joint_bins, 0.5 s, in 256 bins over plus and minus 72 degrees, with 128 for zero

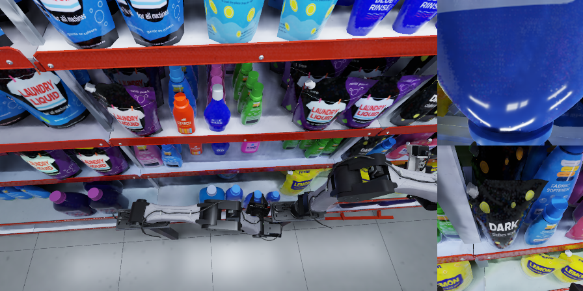R joints -98 88 77 -76 -55 -93, 101 -598 228, 81 -14 -57, -11 -99 8, 92. L joints -96 168 109 -20 -70 104, 105 -185 -131, 93 -18 -33, 21 98 4, 40. Camera -164 21 941, 46 -3 -89, -5 -100 0

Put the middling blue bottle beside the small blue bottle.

128 128 128 128 128 128 255 130 133 131 134 128 133 0
